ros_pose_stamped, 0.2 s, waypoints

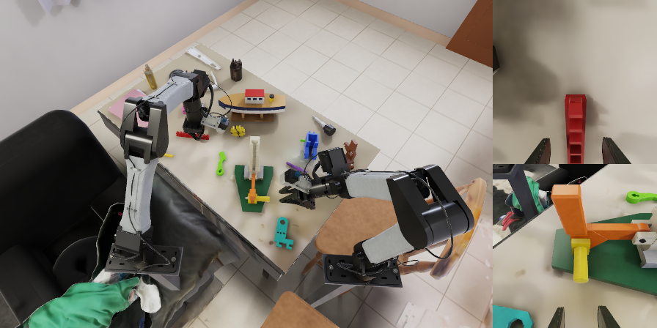R 198 -88 54, -2 84 -54, 100 2 0, 28. L 448 212 27, 0 1 -100, -100 10 0, 42. Camera -189 0 857, 53 3 -85, 5 -100 -1
right_pose: {position: {x: 0.1982, y: -0.0880, z: 0.0540}, orientation: {x: -0.615, y: -0.624, z: -0.337, w: 0.344}}
right_gripper: {position: 0.0279}
left_pose: {position: {x: 0.4480, y: 0.2116, z: 0.0265}, orientation: {x: -0.673, y: 0.740, z: 0.001, w: 0.004}}
left_gripper: {position: 0.0422}

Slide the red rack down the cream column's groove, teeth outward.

right_pose: {position: {x: 0.1981, y: -0.0880, z: 0.0539}, orientation: {x: -0.615, y: -0.624, z: -0.337, w: 0.344}}
right_gripper: {position: 0.0285}
left_pose: {position: {x: 0.4490, y: 0.2110, z: 0.0254}, orientation: {x: -0.673, y: 0.740, z: -0.001, w: 0.005}}
left_gripper: {position: 0.0432}
